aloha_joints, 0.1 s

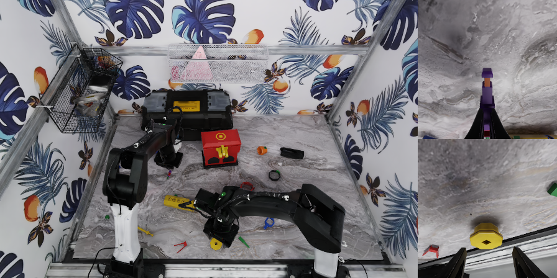R joints 64 110 73 -52 -16 95, 109 27 45, -24 13 -96, -50 -86 1, 56. L joints -12 121 92 -60 0 3, 398 221 56, 3 1 -100, -26 -96 -2, 8. Camera -122 54 900, 63 1 -78, 1 -100 0
[-0.210, 2.105, 1.609, -1.044, -0.009, 0.059, 0.09, 1.121, 1.920, 1.270, -0.909, -0.272, 1.656, 0.60]

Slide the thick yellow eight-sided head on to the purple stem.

[-0.210, 2.105, 1.609, -1.044, -0.009, 0.059, 0.00, 1.128, 1.946, 1.258, -0.862, -0.275, 1.662, 0.60]
